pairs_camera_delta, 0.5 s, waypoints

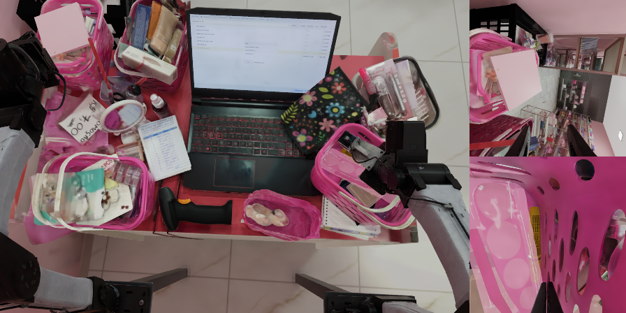R 333 17 786, 13 -9 99, 60 -78 -15, 3. L -424 -240 704, -24 -75 61, -11 -60 -79, 40. Camera 860, -3 -28 -96

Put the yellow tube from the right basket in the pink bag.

R: position x=+6 y=-1 z=+23 rotation rx=-0.1 ry=+0.1 rz=+0.2 grip=-1 | L: rotation rx=-0.1 ry=+0.0 rz=+0.0 grip=+1
